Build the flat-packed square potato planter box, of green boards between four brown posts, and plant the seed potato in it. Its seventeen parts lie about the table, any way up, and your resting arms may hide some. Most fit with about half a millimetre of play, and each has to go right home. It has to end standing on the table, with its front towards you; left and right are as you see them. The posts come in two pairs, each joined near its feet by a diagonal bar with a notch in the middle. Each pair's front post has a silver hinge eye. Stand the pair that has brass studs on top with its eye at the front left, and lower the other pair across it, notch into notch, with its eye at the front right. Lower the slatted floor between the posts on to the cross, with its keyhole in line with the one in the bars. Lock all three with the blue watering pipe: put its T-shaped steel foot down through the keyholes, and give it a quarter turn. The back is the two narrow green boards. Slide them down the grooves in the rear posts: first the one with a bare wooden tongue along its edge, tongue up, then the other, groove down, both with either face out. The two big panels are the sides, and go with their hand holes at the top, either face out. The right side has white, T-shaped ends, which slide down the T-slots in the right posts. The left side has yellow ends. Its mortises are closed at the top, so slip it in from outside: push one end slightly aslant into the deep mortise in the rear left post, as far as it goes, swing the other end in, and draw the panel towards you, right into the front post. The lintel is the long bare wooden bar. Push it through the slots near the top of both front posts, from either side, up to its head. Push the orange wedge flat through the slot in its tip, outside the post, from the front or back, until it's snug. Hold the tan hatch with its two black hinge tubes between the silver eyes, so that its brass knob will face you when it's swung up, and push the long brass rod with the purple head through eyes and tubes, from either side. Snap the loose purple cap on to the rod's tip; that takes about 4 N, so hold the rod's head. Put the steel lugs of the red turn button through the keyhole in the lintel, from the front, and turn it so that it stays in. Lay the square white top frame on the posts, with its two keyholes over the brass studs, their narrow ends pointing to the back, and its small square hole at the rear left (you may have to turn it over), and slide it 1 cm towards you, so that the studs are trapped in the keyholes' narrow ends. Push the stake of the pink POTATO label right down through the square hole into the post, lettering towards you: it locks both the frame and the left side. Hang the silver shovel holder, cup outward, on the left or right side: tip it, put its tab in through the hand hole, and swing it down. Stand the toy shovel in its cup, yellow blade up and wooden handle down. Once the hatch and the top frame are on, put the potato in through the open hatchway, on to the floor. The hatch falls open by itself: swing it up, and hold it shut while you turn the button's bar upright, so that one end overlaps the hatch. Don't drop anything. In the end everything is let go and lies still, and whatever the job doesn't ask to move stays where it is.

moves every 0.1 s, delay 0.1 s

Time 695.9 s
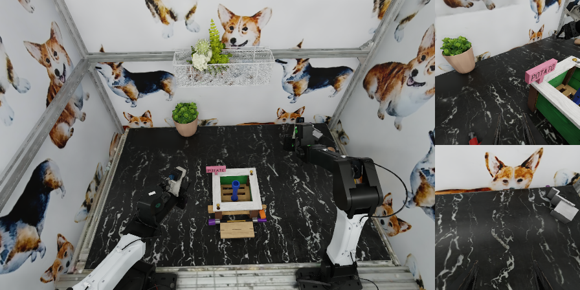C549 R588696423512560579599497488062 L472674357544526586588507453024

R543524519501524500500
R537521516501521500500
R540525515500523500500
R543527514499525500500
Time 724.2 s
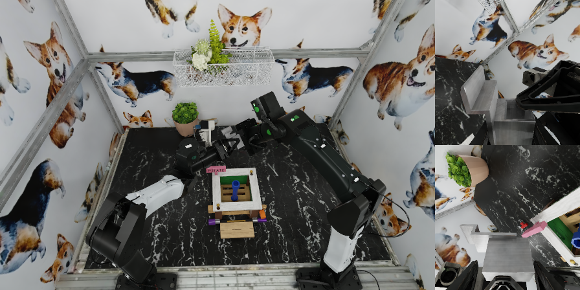C549 R515647377444574538543565437063 L516647380583499556535423447039

R498513504498500498500
R498512503
R499508502
R499503501
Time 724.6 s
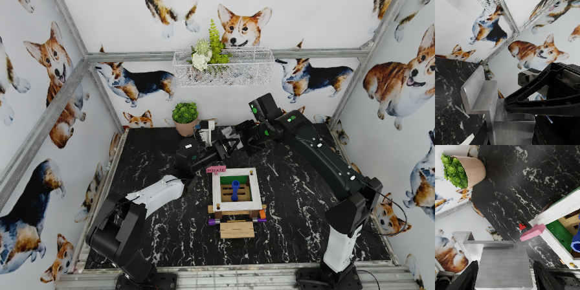C549 R515650378445575536544563436063 L516647380583499556535423447039

hold
hold
R500499500500500500460
R500499500500500500460
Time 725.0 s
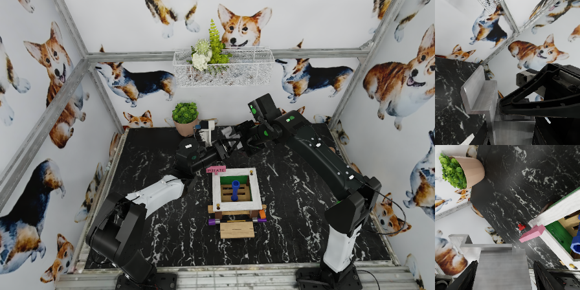C549 R514650378445575536544563436055 L516648380583499556535423447039

R500499499500500500460
R501500498499500500460
R501500499499500500460
R501500499499500500460
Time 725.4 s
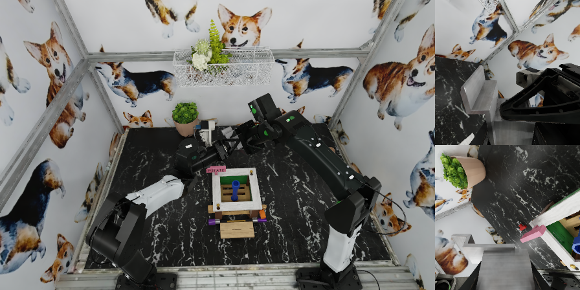C549 R514650378445575537544563436046 L516648380583499556535423447039

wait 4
L500499501500500500514
L499499501500500500514
L491500497500500500513
R500497501 L485501493
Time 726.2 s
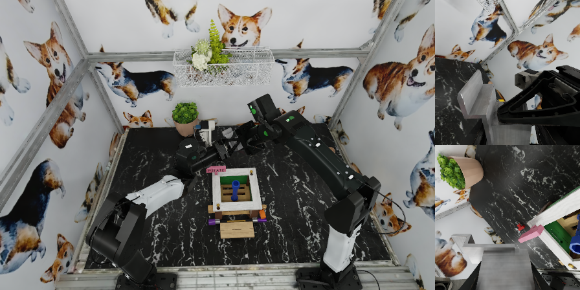C549 R515651378446576536545562435046 L516647380583498556534423447051

R500497501 L485501491
R499495502 L483502491
R499495502 L485504492
R499495502 L485506491
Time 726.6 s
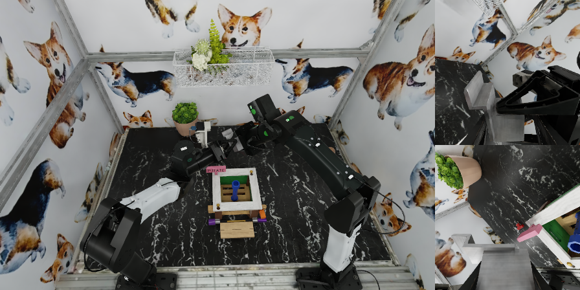C549 R515651377446577534545561435046 L513646378582497557535423446051

R499495502 L487506492
R499495502 L490507492
R499496502 L491508493498501501500
R499496502 L491510493497501501500
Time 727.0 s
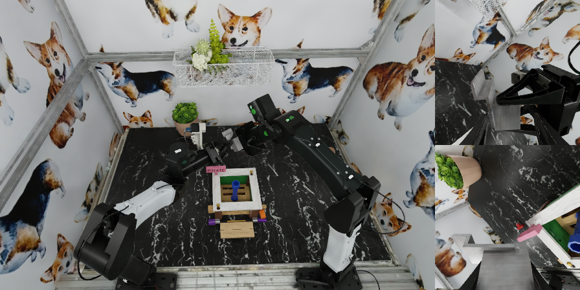C549 R515651377446577534545561435046 L509645376582496557534424445051

R499496502 L490510493497501501500
R500496502 L492509495497501501500
R500497501 L494508496497502501500
R500497500 L497508498496502501500
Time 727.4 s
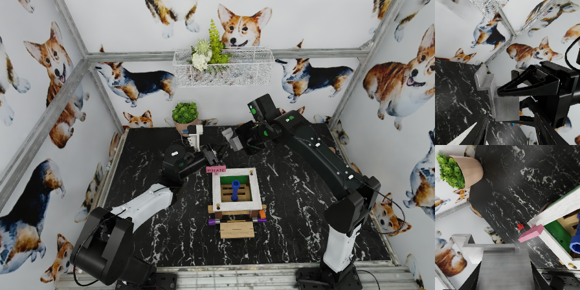C549 R514651378446576535544562435046 L507645374582496557534424445051

L497510498496501501500
L498510499496501502500
L498510499496501501500
L498509499496501501500
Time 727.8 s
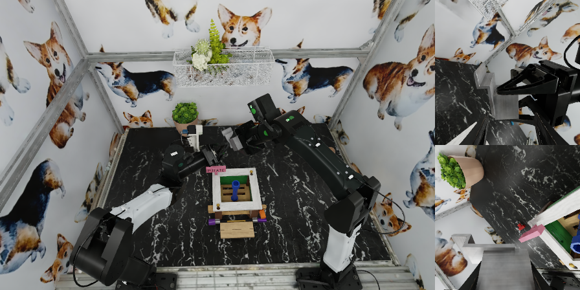C549 R514650378445576536544562435046 L507645374582496557534424445051

L498509499496501501500
L499506499497501501500
L500504500
hold
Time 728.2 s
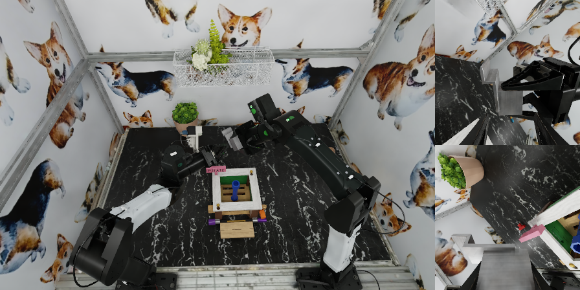C549 R514650378445576536544562435046 L506647374583498556534423446051

hold
hold
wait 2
R514496493500496498490 L493509491505501504500
R527493487499491496490 L487519482509503507500
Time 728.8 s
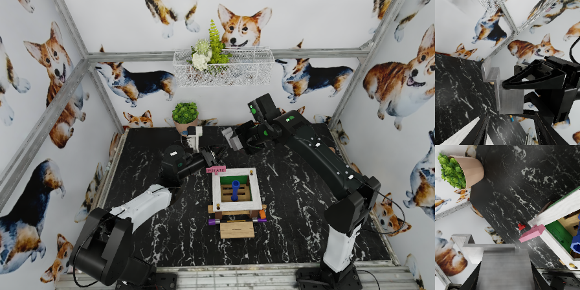C549 R514650378445576536544562436046 L506648374583499556534423447051

R532492483498489495490 L484522478512503509500
R535497479497485494490 L484519475516505510500
R532504475495481493490 L485515474520507511500
R525511474494480493490 L486512475520507510500
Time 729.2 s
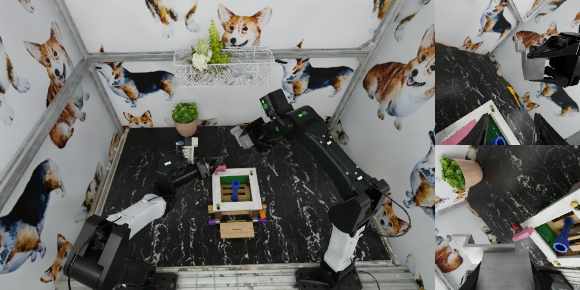C549 R524648377446578533551561439046 L500658367584504554540428443051

R525517475493479493490 L486514474521507510500
R524520475493478493490 L486517472521508511500
R522520476492479493490 L487515474520507510500
R522524476492478493490 L486516474521507511500
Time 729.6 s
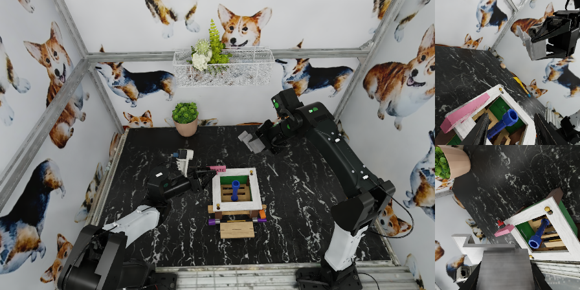C549 R532650373447582523564556447046 L494665359586506550543441432051

R522527476491477493490 L486517473522508511500
R520528478490479494490 L487517475520508511500
R520533481490479493490 L487519474520508511500
R520537484491478493490 L486520472520509512500
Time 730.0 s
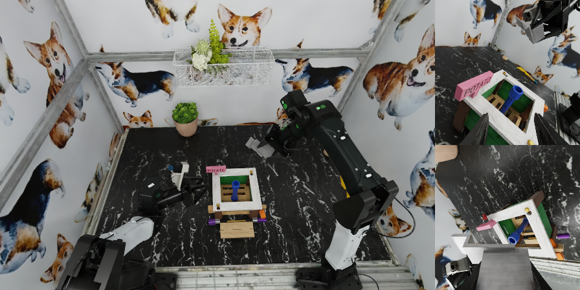C549 R540652370449585514575551459046 L489672351588508546545456422051

R517536486491480494490 L487520473518508511500
R519541486491480493490 L486522472518509511500
R519544487491479493490 L486526471518509512500
R518543487491480493490 L486527472515508511500
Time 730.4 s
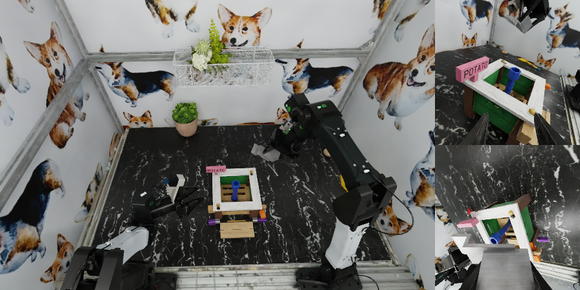C549 R546658369453588507584547473046 L483679344590510543544474414051

R520546484490480492490 L486528470515509512500
R523548480489480491490 L486529469515510512500
R521546478488482491490 L487528471513509511500
R521546474486483491490 L494522477508508507500
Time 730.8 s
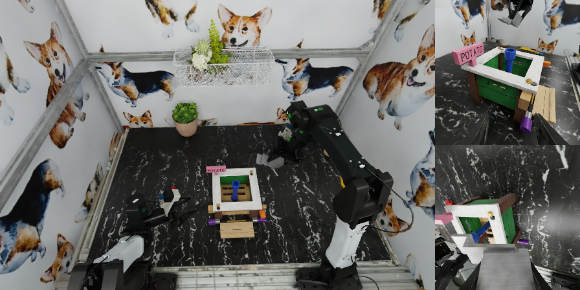C549 R552668368459591498591540488046 L477686337590514542543494410051

R521547470484484491490 L501515483503507504500
R520547467482485492490 L504509488500506501500
R515548469484487493490 L503506492499504500500
R509547473486489495490 L503503494499503500500
